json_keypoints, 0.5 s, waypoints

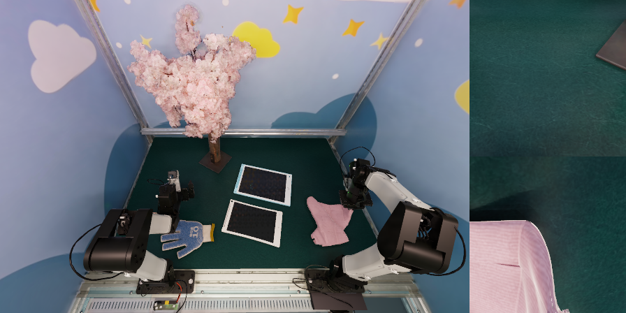R 248 -436 93, -6 -27 -96, -17 -95 28, 9. L 373 316 77, 92 7 -39, 7 -100 -1, 95. Camera -56 70 799, 64 -1 -77, -1 -100 1
{"right": {"points": [255.6, -403.1, 208.2, 250.8, -421.9, 88.9, 245.9, -449.7, 97.1]}, "left": {"points": [262.6, 307.9, 124.0, 376.7, 258.6, 76.3, 368.4, 373.7, 77.0]}}

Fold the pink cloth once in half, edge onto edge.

{"right": {"points": [255.5, -388.3, 227.8, 252.7, -416.6, 110.5, 247.6, -440.9, 119.4]}, "left": {"points": [262.6, 307.9, 124.1, 376.8, 258.6, 76.4, 368.4, 373.7, 77.0]}}
